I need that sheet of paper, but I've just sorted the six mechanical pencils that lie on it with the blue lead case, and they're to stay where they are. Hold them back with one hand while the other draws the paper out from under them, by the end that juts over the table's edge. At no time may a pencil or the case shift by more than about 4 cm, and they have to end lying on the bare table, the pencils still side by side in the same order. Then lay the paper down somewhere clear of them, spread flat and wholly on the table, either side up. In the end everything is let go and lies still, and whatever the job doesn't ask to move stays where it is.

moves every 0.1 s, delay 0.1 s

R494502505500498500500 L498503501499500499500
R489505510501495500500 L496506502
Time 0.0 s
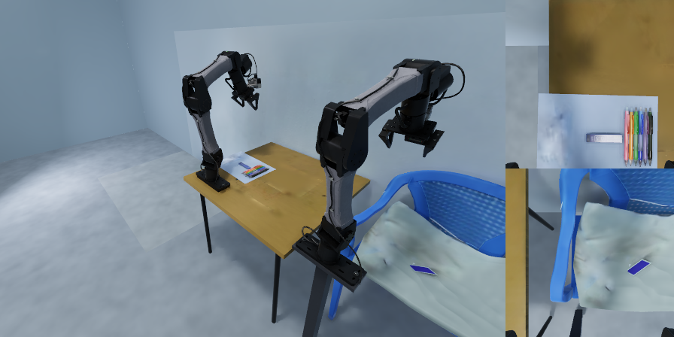C530 R616580409535589529568498426092 L497582541535589529567498426092

R476510521502490500495 L494513503497500497500
R467512529503486499495 L492517503496501494500
R458511537505483498494 L491518503495503491492
R456511540506482498500 L492517503496504489492
R456513543507482498494 L494516503497505488491
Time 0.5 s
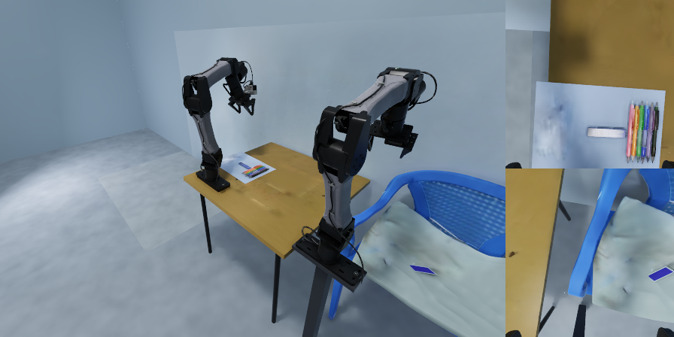C530 R602588421525590536583500444085 L490592544535591522571490430085

R457514544507482498495 L495517503497506487495
R457514545508483498494 L495517503497506487493
R458513545509483498500 L495516503497506487495
R458512546509484498494 L496517503497507487493
R459511547509484498495 L496518503496507487495
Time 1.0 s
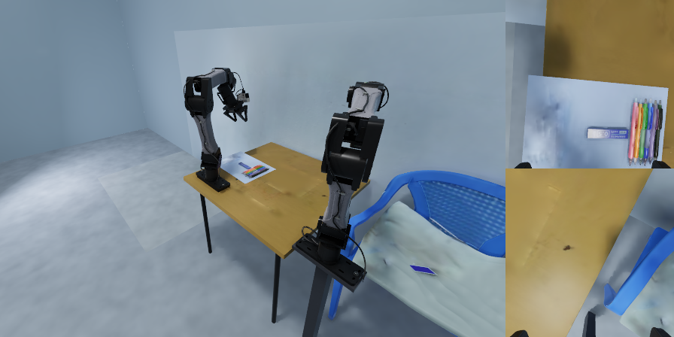C530 R581597438510589545596503472076 L484602546543589515570478432074

R459511548509483498494 L496521504495506487494
R459515550508483499500 L496523504494506487500
R458519550507483499494 L496523504494506487493
R456518551507482500495 L496522504494506487495
R455517551508482500493 L495522504494505487493
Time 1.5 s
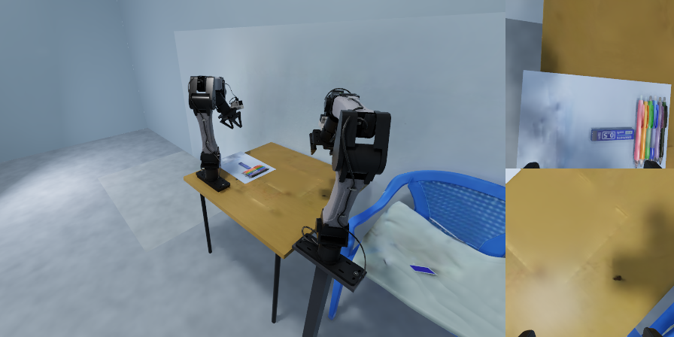C530 R562604454497586551600504499066 L478612549552585507566465434064

R455517552508482500500 L495523503494505487495
R452518551508480501494 L494523502494504486494
R451518551508479501500 L495522502494504486500
R449515552509479502494 L494522502494504486493
R448510554511480502500 L495521502494504486495
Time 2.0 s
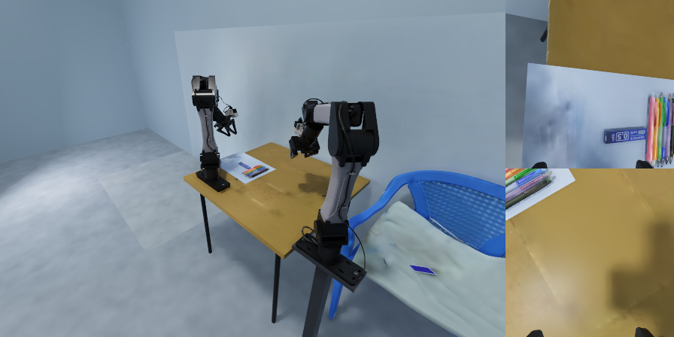C530 R544617470485586549597504523057 L472624553560580499562454436055

R447506556512480502494 L495521502493503486493
R447507556512480502500 L495521501493503486495
R448510555511481503494 L494520502493502486494
R448513553510482503500 L494518503494502486500
R447516551509484503494 L493516505494501486493
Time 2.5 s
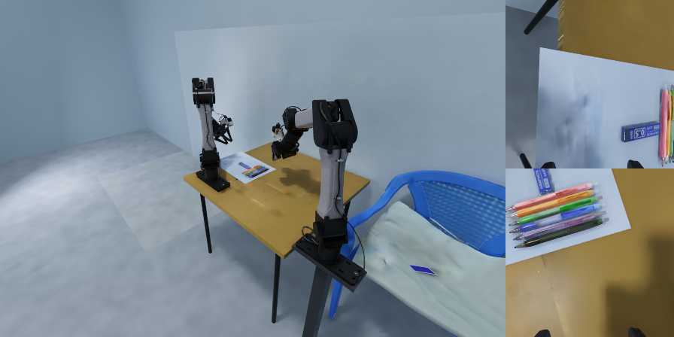C530 R525627489472583548589503545048 L466637554567573490556441442045

R446517550509484503500 L493514507495501487495
R448518547508485503494 L493512507494501487494
R451518545508486503500 L494510505494500487500
R457515539507488502500 L496507503493500487495
R461513534506489502500 L498503499492500487500
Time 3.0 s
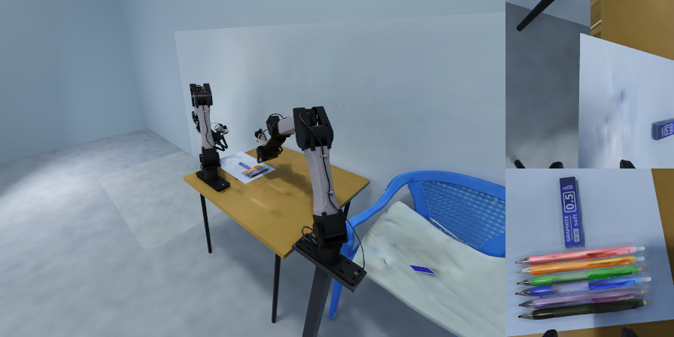C530 R508639505464580547581502559041 L460648559572568486550435444036

R469507525505491502500 L501497498492500488500
R476505518504492502500 L504493495492499489500
R484502509502494502500 L507488493492499490500
R489501506501496502500 L508486493493498491500
R490501503501497502500 L508485493493498491500
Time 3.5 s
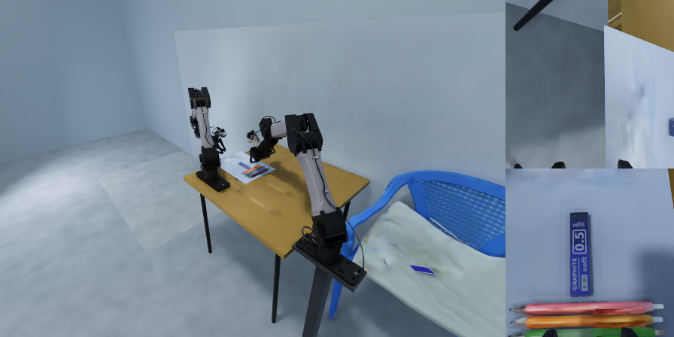C530 R502641512460578548577500564041 L458652560574565484547432443034

R491501502501497501500 L508486493493498491500
R492502501500497501500 L508486493492498491500
R492502501500497501500 L508486493492498492500
R492501501 L507487493492498493500
R495501500 L506489492493498494500
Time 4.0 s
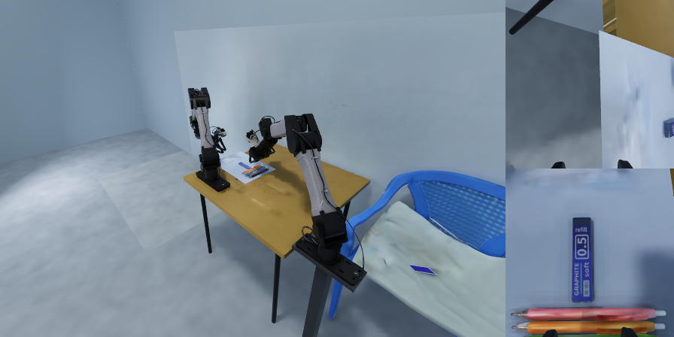C530 R500641512459578548576500565041 L459650560577562484545430445034

R497501500 L504492492494499496500
R500500499 L503494493495499498500
L502497495497500499500
R501501499 L501499497
R501501499
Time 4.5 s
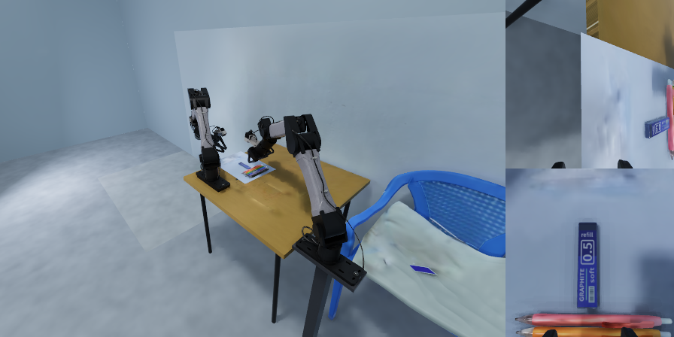C530 R499641512458577547575501566041 L460648558580558482543425449034

hold
hold
hold
hold
R494510508 L499506496498498499500
R487519516 L498512491496496497500
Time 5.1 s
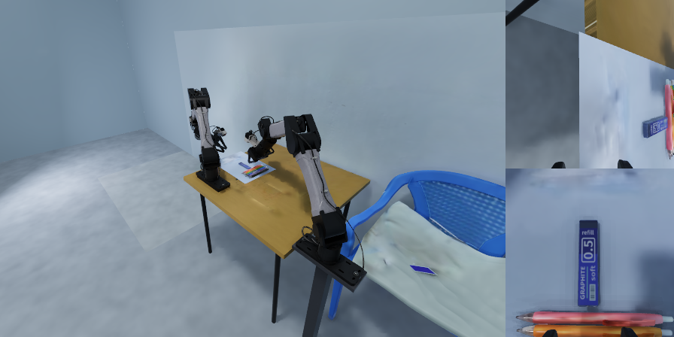C530 R499642513458578547575501566041 L460648558580558482543425449034

R482527520 L500519489493497494500
R482529516 L503523489492498493500
R486523512 L505521492494499494500
R492516509 L508514491496499495500
R497511507500503500500 L510509490497499496500
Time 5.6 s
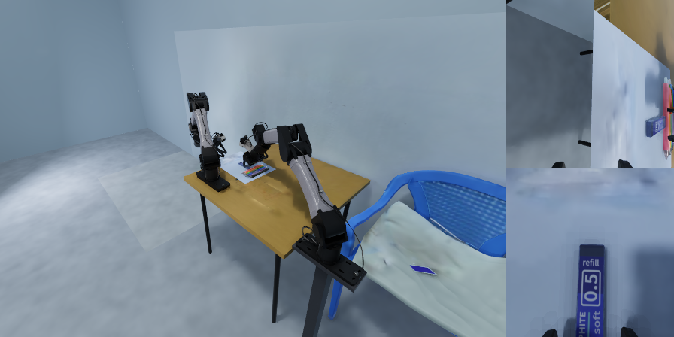C530 R492652520457577546573501568041 L461654555584550479539418458034

R501508504500503500500 L509508491498500496500
R501507503500503500500 L508507492
R501505504501503500500 L508506493
R501505504501503500500 L509505492
R501505504501503500500 L509505493
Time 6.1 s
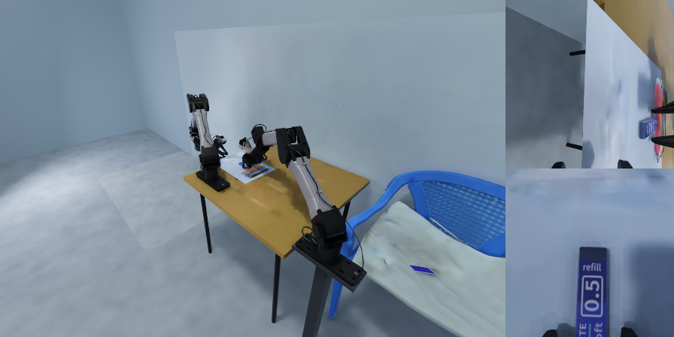C530 R491654520457578545573501568041 L463655551586546478536414463034

R501504504501503500500 L507504496504501501500
R501504504501503500500 L506503497505500502500
R501503504501503500500 L506501498505500502500
R501503504501503500500 L505500500505500502500
R501503504501503500500 L503498503505500502500
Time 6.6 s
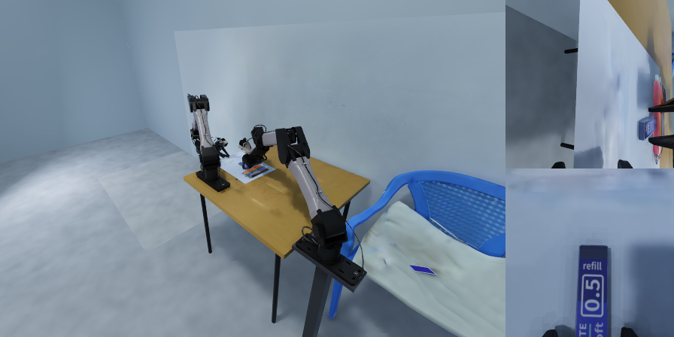C530 R492654520457578545573501568041 L465657548587544477535413464034

R501504504501503500500 L502498505506500503500
R501503504502503500500 L501498504505500503500
R501503504 L501498504505500503500
R501504502 L501498503504500502500
R501504500 L501498503504500502500
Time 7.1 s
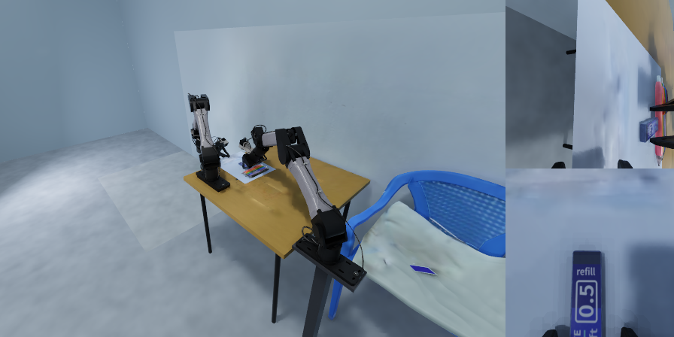C530 R492654521458577548575500566041 L465656548586546478536415462034

R501504498 L501499502
R501504497
R501503497
R501503496
R501503496
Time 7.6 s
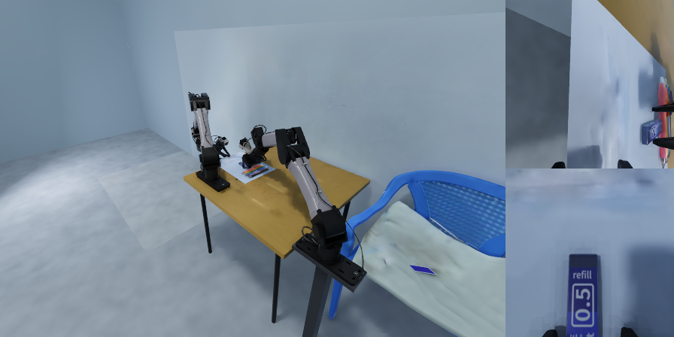C530 R491654522458576549575500566041 L466656549585548479537416460034

R501503496
R501503496498500499483 L500495499
R501503496498500499483 L501492499
R503503496498500499491 L501489499
R506503498498501499488 L500488499499500499488
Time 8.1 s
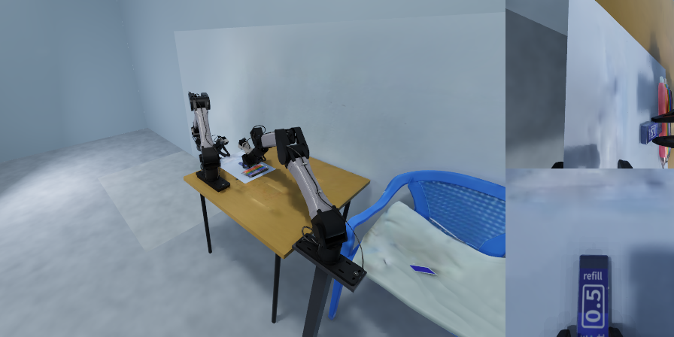C530 R490654521457576548575500567025 L466655549585548480537417458034

R506503498498501499488 L500488498498500499488
R506503498498501498493 L500488498497500499481
R505503498498501498493 L499488499496500499487
R504503497498500498493 L499488498496500499485
R504503497 L499489498496500499491
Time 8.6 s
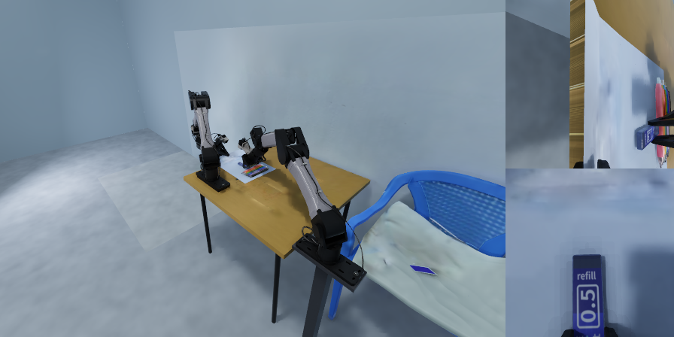C530 R490654521456576548574501567020 L466653549585548480537417459002

R503503498 L499491500
R503502498 L498493500
R503502498 L498493500
R503502498 L498493500
R503502498 L498493500
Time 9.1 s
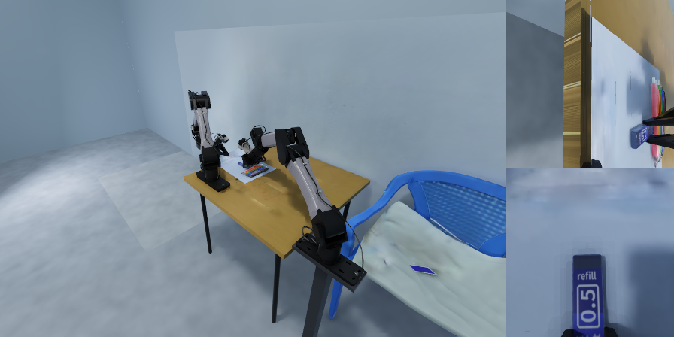C530 R490654521456576548574501567020 L466652549585548480537417459001

R503502498 L498494500
R503502498 L498496500
R502502498499500499504 L498498500
R502501498
R502501499499501499490
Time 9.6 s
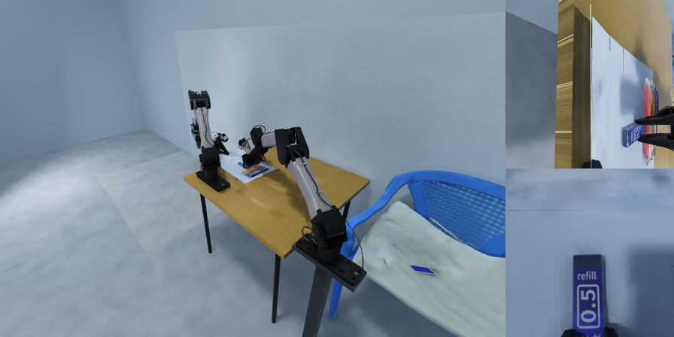C530 R490654521456576548574501567020 L466650549586547479537415461001

R502502499
R502501499499501499504
R502501499
R502501499
R502502499499500500490
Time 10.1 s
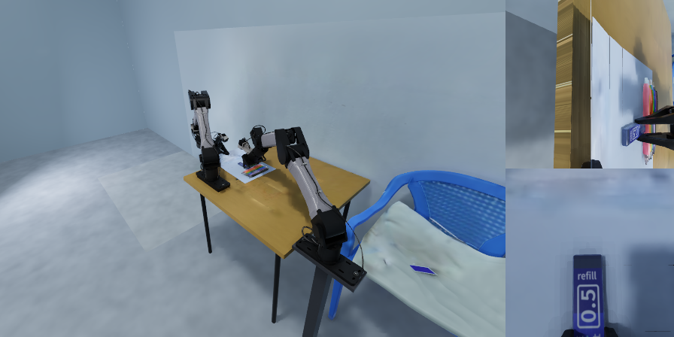C530 R490654521457576548575500567020 L466650549586547479537415461001

R501502499
R501501499499500500504
hold
hold
R501501499500500500490
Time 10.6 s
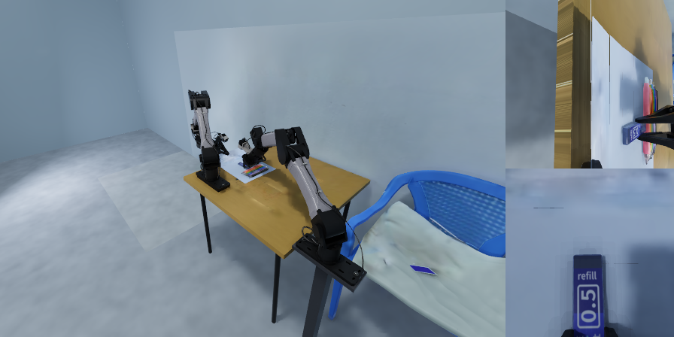C530 R490654521457577548575500567020 L466650549586547479537416461001

R500501500
R501498500500500500504 L500500501501501500500
R502495501 L500499502501502500500
R504495503 L499499503
R506495505 L497499504502501501500
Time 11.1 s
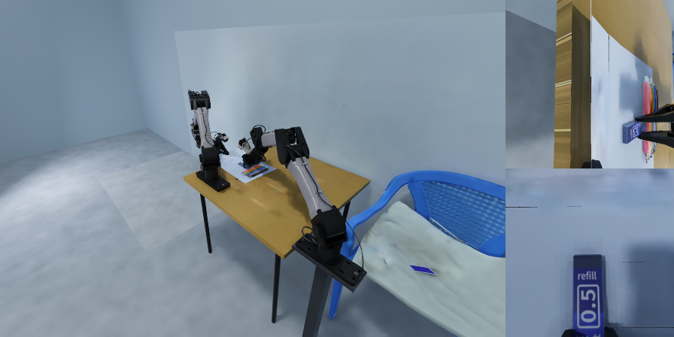C530 R491654520458577547575501566020 L466650549585547477536416460001

R505495507 L494500507
R504496508 L491500510503500502500
R501496509503500502500 L487499514504500503500
R498495510504499503500 L485500515504499504500
R496495509504499503500 L483500517505498504500
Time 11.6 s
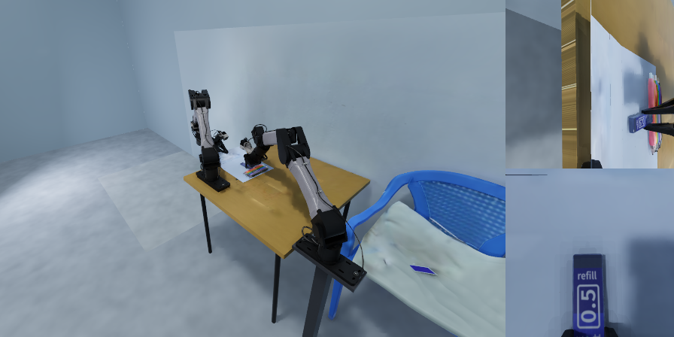C530 R493654520460580545575501566020 L463649553583552477538419455001

R496495510504499503490 L481500518506498504500
R495495510504499504490 L481501519506498504500
R494495510504499504504 L481501519506498504500
R492495509505498504500 L481502519505498504500
R492496507504498504500 L481503518505498504500
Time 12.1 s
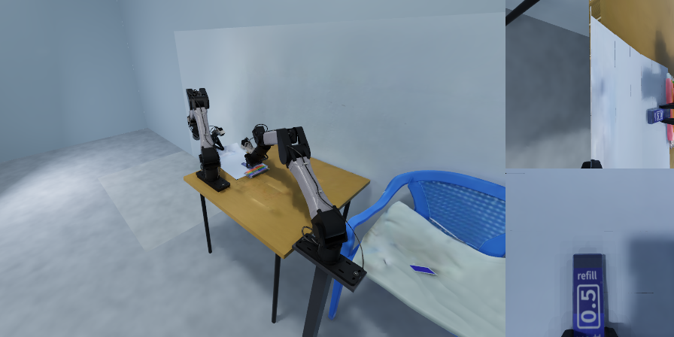C530 R494654521460580545576501565020 L456647560579559483544427448001

R493496506503498503500 L480503520505498504500
R494497505503499502500 L480504519504498504500
R495497503502499502490 L478505522505499505500
R496496501502499501504 L477507523505499505500
R497497500 L474509525506499506500
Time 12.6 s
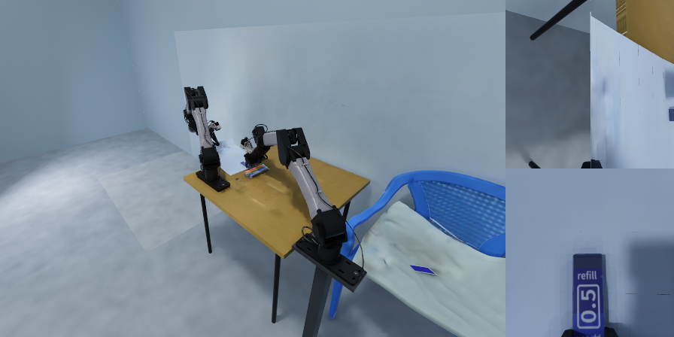C530 R493654522459578547575501566020 L448643570573568491551438440001

R498497500 L472511525507499507500
R497496500501500501490 L470511527508499509500
R498496500 L468512531510499510500
R498496501501500501504 L467513534511499511500
R498496500 L466514535512499512500
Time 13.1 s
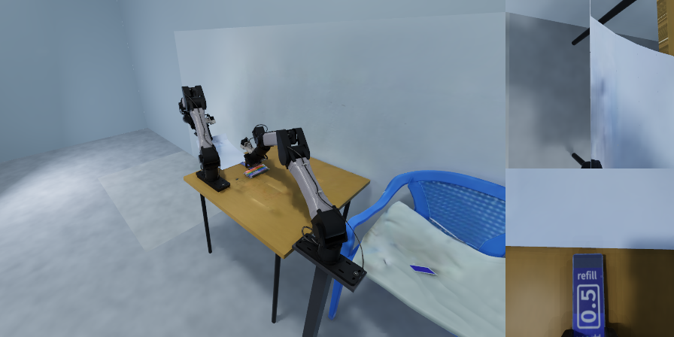C530 R493655522458578547575501566020 L436640581562578504559456432001

R498496500 L470516532511500510500
R498496500 L472517530510500509500
R500497500 L478519525508500507500
R500496500 L483520520506499505500
R500496500500500500490 L489520514504499502500
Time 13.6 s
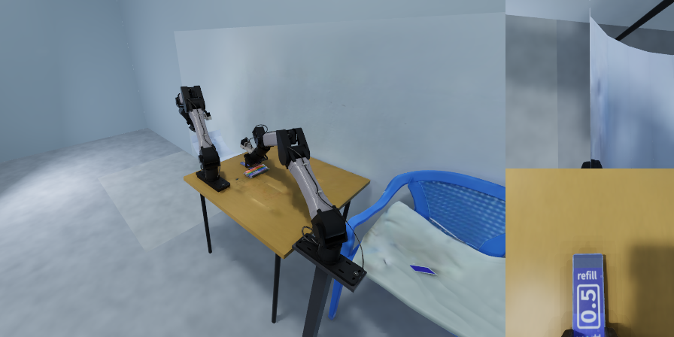C530 R493655522458578547575501566020 L427638590552584514563473427001

R500497500 L492520512
R500497500500500500504 L494520510
R500497500 L495519509
R500497500 L495519509
R500497500 L496519509
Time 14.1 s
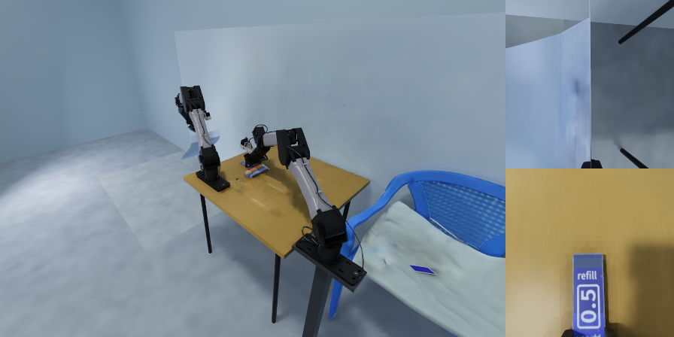C530 R493655522458578547575501566020 L426639591551585515564475427001

R500497500 L496517507
R500497500 L498509506
R500497500 L500502504
R500497500 L501499502
R500497500 L502499501
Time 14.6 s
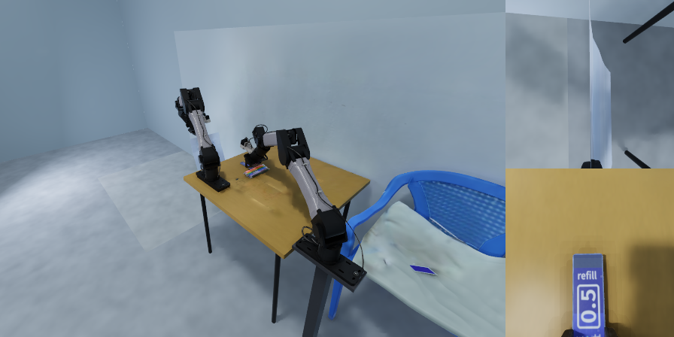C530 R493655522458578547575501566020 L425644593550585516564476427001

R500497500500500500490 L502499500
R500497500500500500504 L502499500
R500497500 L502499499
R500497500 L502499499
R500497500500500500490
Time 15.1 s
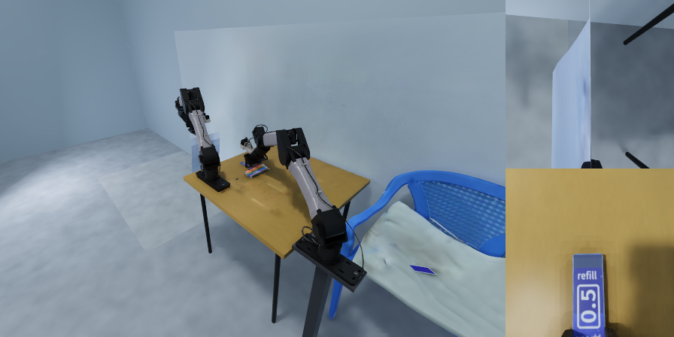C530 R493655522458578547575501566020 L425643593551584517564476427001

R500497500
R500497501501500500504
R500497501
R500497501
R500497501501500500514 L508499499500500501500
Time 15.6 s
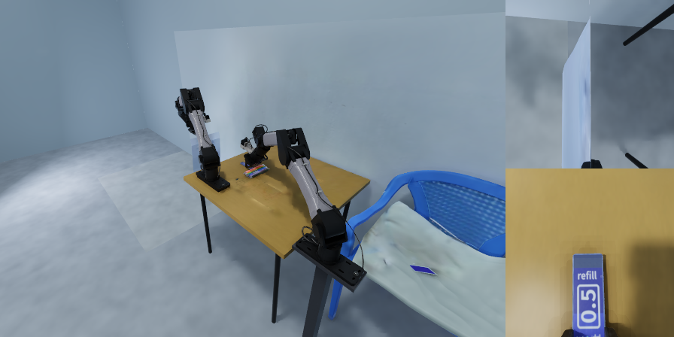C530 R493655522458578546575501566020 L425643593551584517564476427001

R500497501501500500509 L516497498501500502500
R500497501501500500511 L531494498504500504500
R500496501 L545485500507500507500
R499493502502500501506 L556475506512500510500
R499489503503500502500 L558471511516499512500
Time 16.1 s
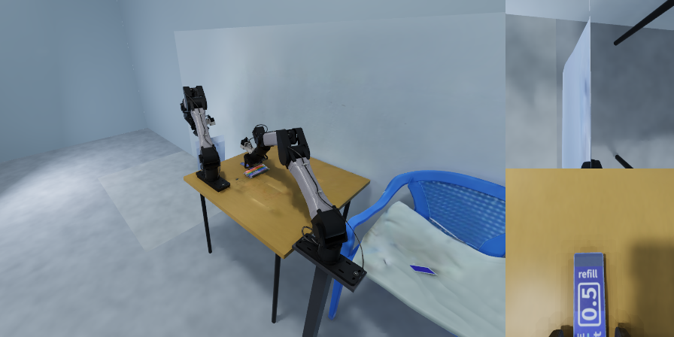C530 R493655522458578546575501566035 L439644589551585515563475426001

R499483503504500503500 L556475512516498513500
R498477504505500504500 L554479512516496513500
R496470504507500505500 L553482513516495513500
R496466506508500507500 L553481512516494513500
R497459505507500506500 L552480512517494513500
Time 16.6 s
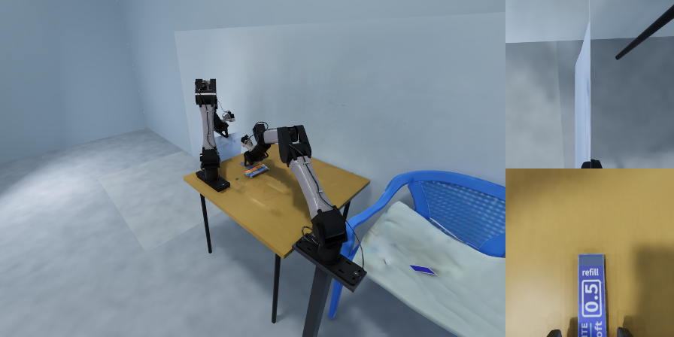C530 R494649520458577547575501566036 L466639588542588523561491421001

R498453506507500506500 L552479511518493513500
R508449492505500504500 L551480506518492512500
R518447477503500503500 L551481503518492512500
R529457460502500502505 L550482499519491511500
R534469452502500502505 L549482497520491511500
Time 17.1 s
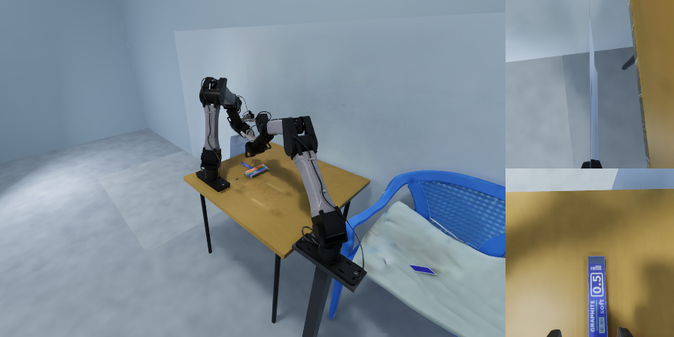C530 R498632513456575549575501566038 L493637583531589533559509419001

R535482450 L547483492521491510500
R533486455504499502500 L546483490521490509500
R532485458505498502500 L543485485521490508500
R531481459506498502500 L541485482522490507500
R531480457507498501500 L538488477521490506500
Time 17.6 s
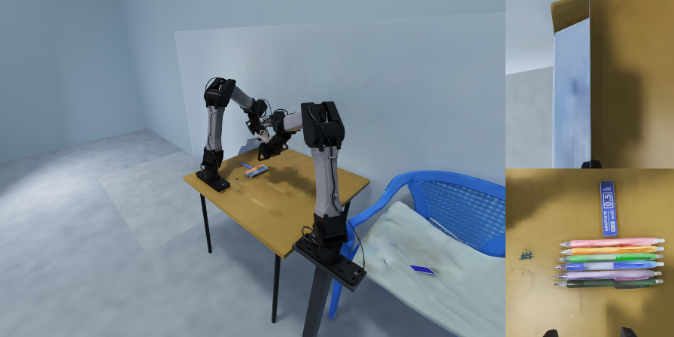C530 R514627487458578546577504564041 L516639570520588543554527420001

R531482455506497501500 L536489475521490505500
R531484454505497501505 L535492474521490504500
R532487452503497501505 L534497472520490504500
R532492448501497500500 L533502471519490505500
R532495444499496500500 L534503471518490505500
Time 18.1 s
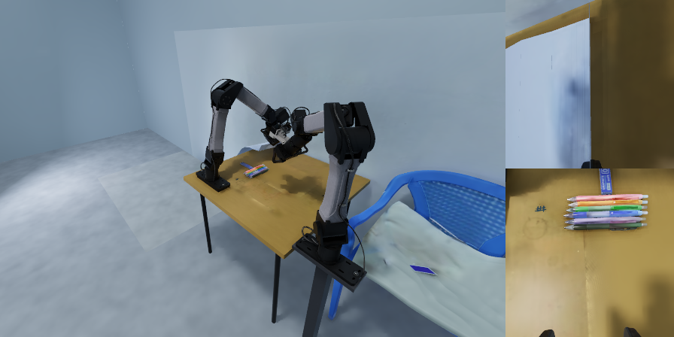C530 R529618467458575551577500563045 L533641552513582555549543425001

R532497442498496500500 L537498471518490504500
R531498440497496500500 L538494471518490503500
R529499440496495500500 L536495470517491503500
R526500441495494500500 L531498470516491503500
R520503447494494501500 L525499473515492504500
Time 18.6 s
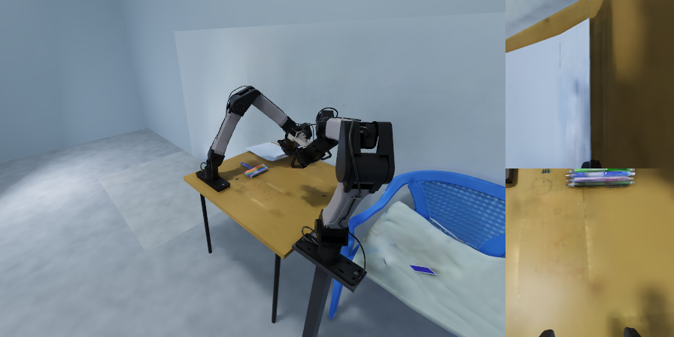C530 R545612445461575554579496562045 L553646534508576564548553430001

R515505452494493502500 L522498476514492504500
R507507462494493503505 L516496482514493503500
R503508471494493503505 L513495486513494503500
R496508482495493503500 L505494491511495503500
R494507490497494504500 L502494495510496503500
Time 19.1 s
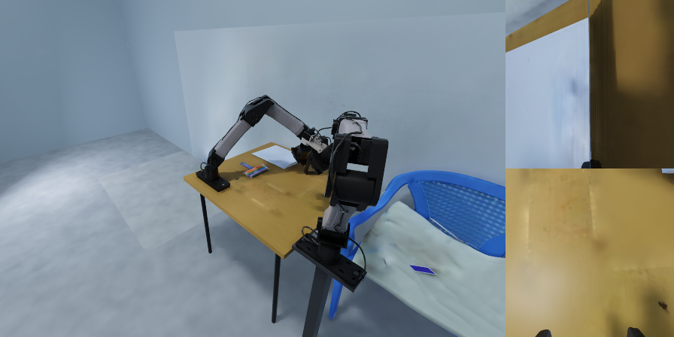C530 R552611432462577550577497563049 L563649523504572569550558436001

R494505495498496504500 L497494500509498503500
R495504498498497504500 L496493503509499503500
R496504499498498503500 L496493504508499503500
R496504499498498503500 L496493504508499503500
R497504500499499503500 L497493504508499503500
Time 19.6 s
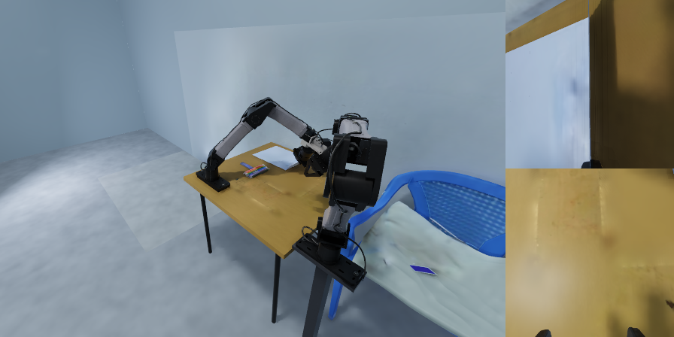C530 R551611431459577549575498566049 L564649522502572570551559437001

R498504500498499502500 L497494504508499502500
R499504500 L498494504508500502500
R500503500 L498493504507500501500
L499494504505500500500
L500495503503500499500
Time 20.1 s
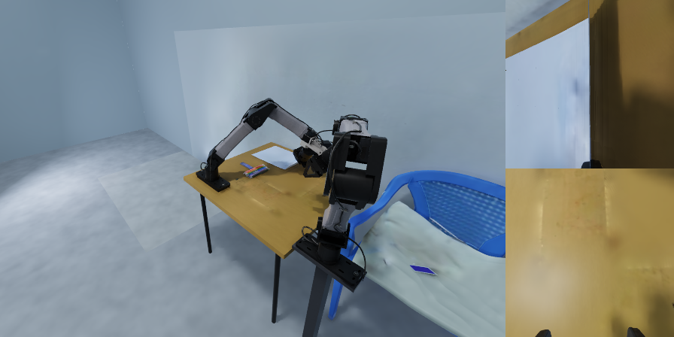C530 R550612431457577547575501566049 L563648522500568574549564441001

L500498502
L501499501
hold
hold
hold
